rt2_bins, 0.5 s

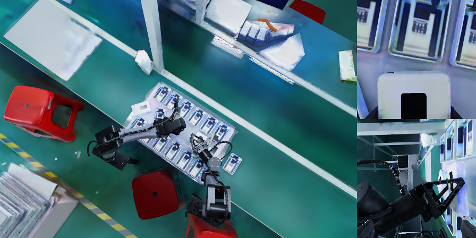R 301 -53 130, 42 91 -2, -3 -1 -100, 92. L 337 72 48, 45 -3 -89, 8 -99 8, 67. Camera 113 -71 1317, 20 11 -97, 49 -87 0

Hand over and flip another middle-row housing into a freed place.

0 128 128 128 128 128 128 1 128 128 115 134 134 129 89
